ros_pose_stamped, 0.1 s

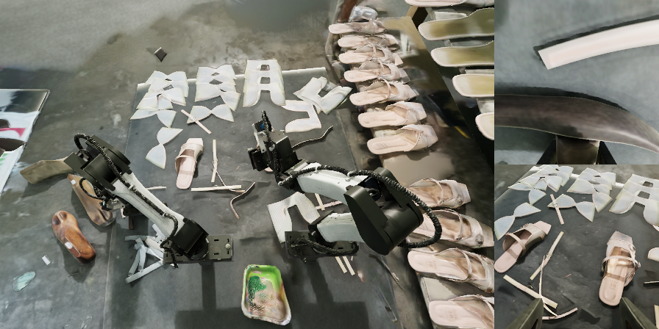R 299 -13 283, 74 34 -58, 42 -91 0, 65. L 200 446 19, 0 -1 -100, 99 10 0, 30. Camera -176 44 1056, 47 -2 -88, -4 -100 0
right_pose: {position: {x: 0.2994, y: -0.0135, z: 0.2825}, orientation: {x: -0.869, y: -0.190, z: -0.446, w: 0.097}}
right_gripper: {position: 0.0654}
left_pose: {position: {x: 0.2000, y: 0.4456, z: 0.0191}, orientation: {x: 0.670, y: 0.742, z: -0.004, w: 0.003}}
left_gripper: {position: 0.0304}

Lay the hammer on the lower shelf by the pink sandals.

left_pose: {position: {x: 0.2002, y: 0.4432, z: 0.0991}, orientation: {x: 0.672, y: 0.741, z: -0.007, w: 0.002}}
left_gripper: {position: 0.0000}
